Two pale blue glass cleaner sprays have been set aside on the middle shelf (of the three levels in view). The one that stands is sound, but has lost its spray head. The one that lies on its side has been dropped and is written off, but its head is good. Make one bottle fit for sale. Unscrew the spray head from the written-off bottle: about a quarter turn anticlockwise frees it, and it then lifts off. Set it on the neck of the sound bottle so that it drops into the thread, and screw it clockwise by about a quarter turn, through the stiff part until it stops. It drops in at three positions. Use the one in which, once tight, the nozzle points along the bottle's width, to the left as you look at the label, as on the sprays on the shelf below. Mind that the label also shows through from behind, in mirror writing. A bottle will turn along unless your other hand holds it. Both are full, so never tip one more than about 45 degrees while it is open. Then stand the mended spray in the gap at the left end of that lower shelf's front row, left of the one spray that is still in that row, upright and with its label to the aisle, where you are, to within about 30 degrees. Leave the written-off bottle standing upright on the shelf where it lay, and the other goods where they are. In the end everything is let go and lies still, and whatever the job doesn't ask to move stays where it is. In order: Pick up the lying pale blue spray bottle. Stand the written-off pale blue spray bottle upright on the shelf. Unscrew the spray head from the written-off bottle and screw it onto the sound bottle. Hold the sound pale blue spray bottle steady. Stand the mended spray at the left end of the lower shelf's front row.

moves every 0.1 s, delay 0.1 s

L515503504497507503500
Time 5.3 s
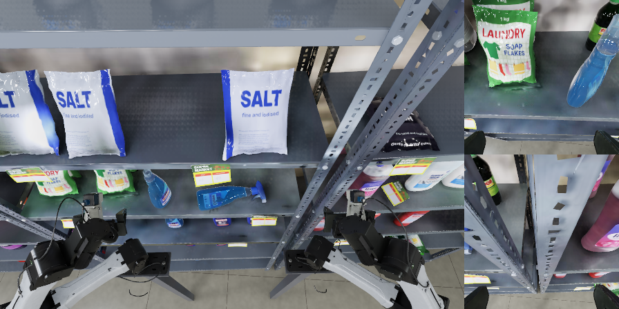C556 R584690328500555584600497502092 L404688328498555584600503501092

L529505508494514506500
L527506507494513507500
L531510507492515510500
L537511508491519510500
L529510506492516509500
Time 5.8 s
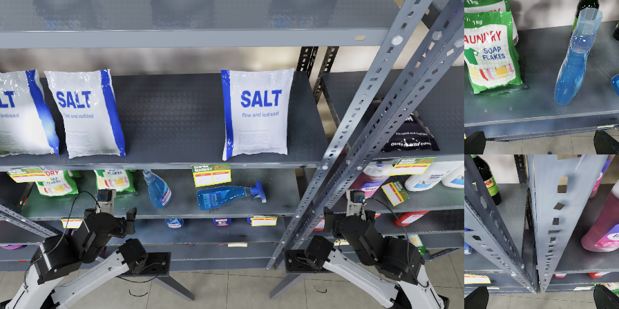C556 R584690328499555584600497502092 L414689331507559580599508486092

L531512506492517510500
L537511507493519508500
L530510506494515507500
L531514505493518509500
L534516506493520509500
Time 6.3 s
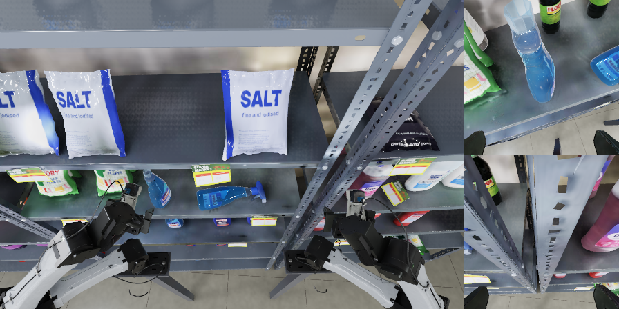C556 R584690328499555584600497502092 L426692334517566573593514466092

L528514505494517509500
L530519504493519510500
L534519506494521508500
L527517504494517507500
L527522503494519508500
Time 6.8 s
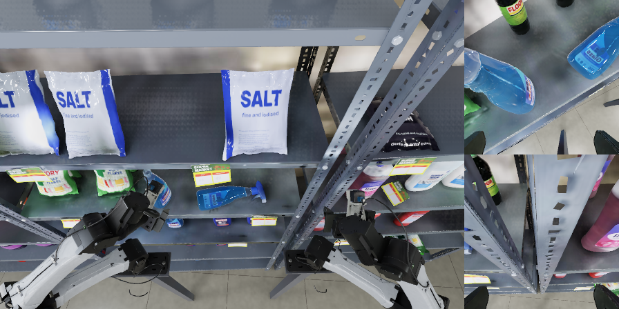C556 R584690328499555584600497502092 L439698338525574563581520445092

L531523504495520506500
L526522503495517506500
L526525502495519506500
L529526504496520505500
L524523503496518505500
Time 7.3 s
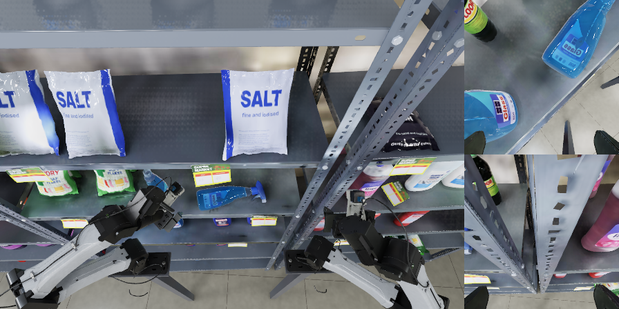C556 R584690328499555584600497502092 L451706341533577554566522428092

L524526503495520506500
L529525506496522504500
L524522504496519503500
L525521505495520503500
L530517511496522501500
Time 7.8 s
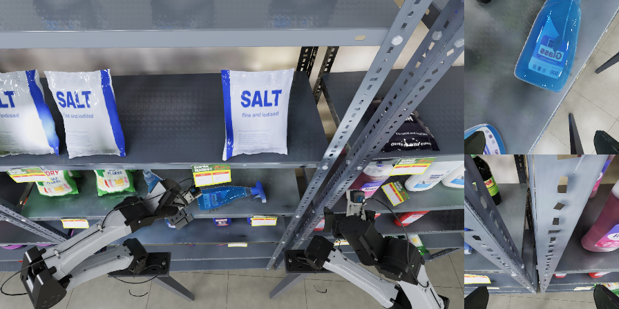C556 R584690328499555584600497502092 L461716345537583541547521415092

L527512511497519501500
L528507514498520500500
L532496520500519496500
L534493524501517495500
L527491518501514495500
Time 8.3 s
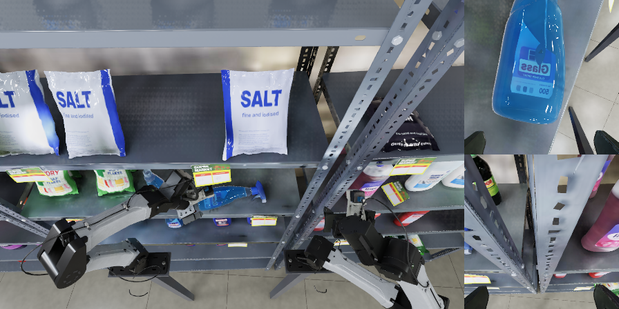C556 R584690328499555584600497502092 L470724351541587527527517405092

L523493515501511495500
L521494514502508495500
L520495514502506496500
L518495512502505496500
L517493512502504496500
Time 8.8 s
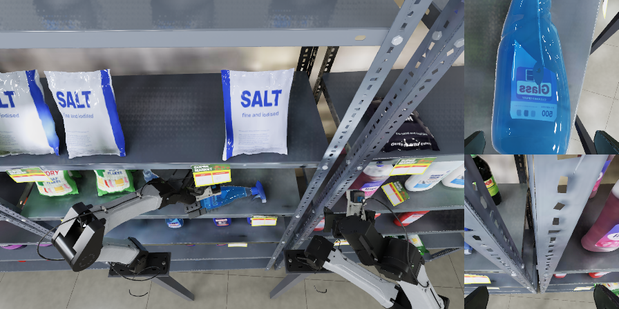C556 R584690328499555584600497502092 L475727354543587522519515403092

L516493512502504496500
L516493512502503496500
L516493512502503496500
L515493511502503496500
L514491509502503495500
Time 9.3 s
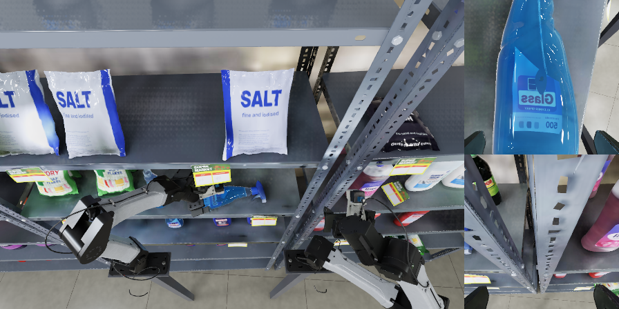C556 R584690328499555584600497502092 L477729356544587521517515403092

L512490508502503495500
L511489507502502496500
L510489507502502496500
L510489508502501496500
L510490507502501496500
L510490507502501496500
L510490507502501496500
L509490507502501496500
L509490507502501496500
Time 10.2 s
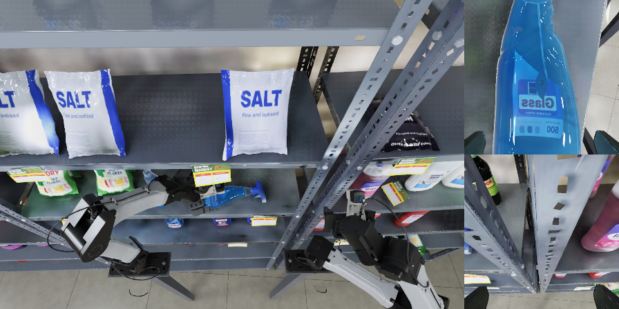C556 R584690328499555584600497502092 L478728356545587521517515403092

L508491506501501497500
L507492505501501497500
L507493505
L506494504
L506494504
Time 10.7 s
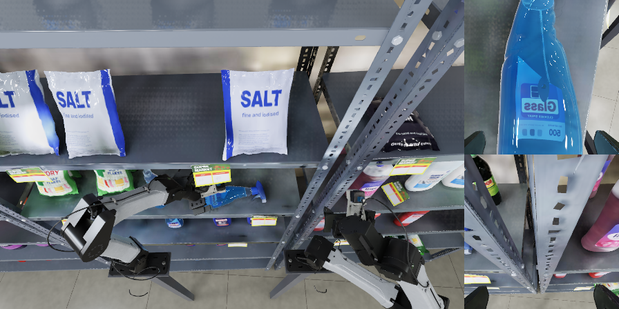C556 R584690328499555584600497502092 L479727357546586521516515403092

L506494504
L506494504
L505495504
L503496503
L501498501
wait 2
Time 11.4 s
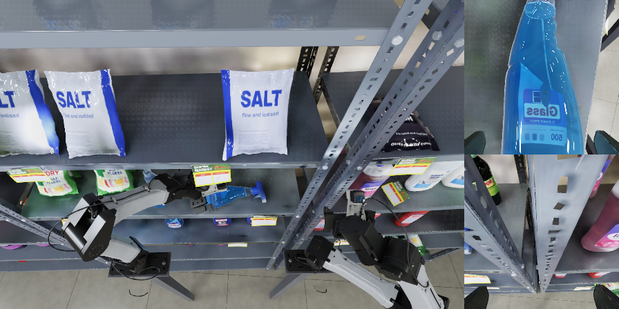C556 R584690328499555584600497502092 L480726357548585522516516403092

L503509501499500501500
L505518502
L504518500
L503519498
L503520497
L501520495497499502500
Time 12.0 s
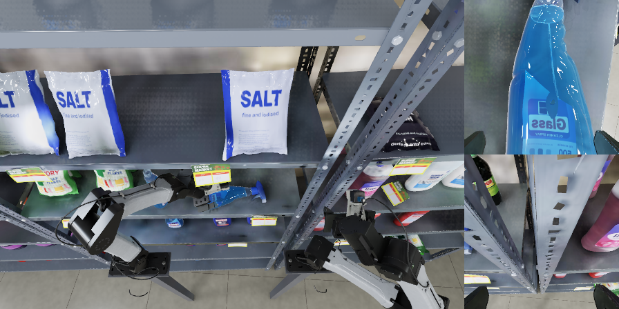C556 R584690328499555584600497502092 L483730361550584523516517403093

L500521494497499503500
L498520494497498503500
L498520494497498504500
L497520494498498504500
L497518494498499504500
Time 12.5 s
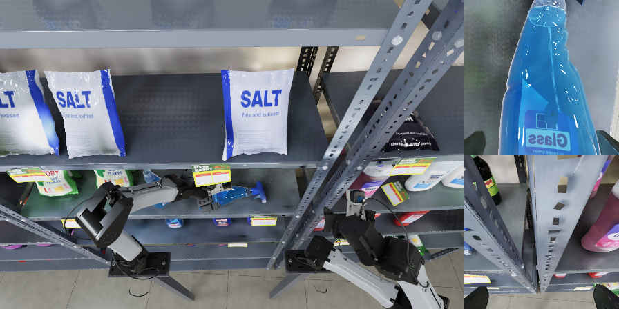C556 R584690328499555584600497502092 L486733362550584522516516403092

L496518493498499504500
L496518493498498504500
L496516492498498503500
L494515492498498504500
L492514491497498504500
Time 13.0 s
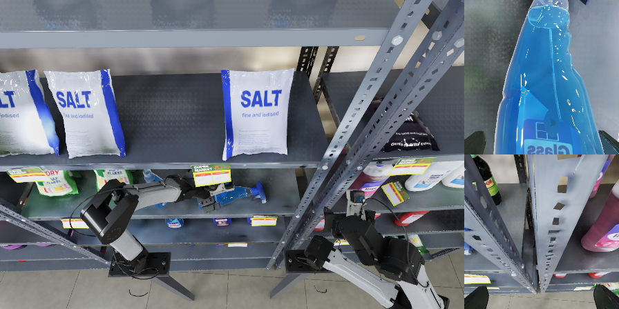C556 R584690328499555584600497502092 L487735362551583522516516403092

L492514491498499504500
L492513491498499504500
L492513491498499504500
L492513491498499504500
L492513491498499504500
L492513491498499504500
L493511492498499503500
L496507495
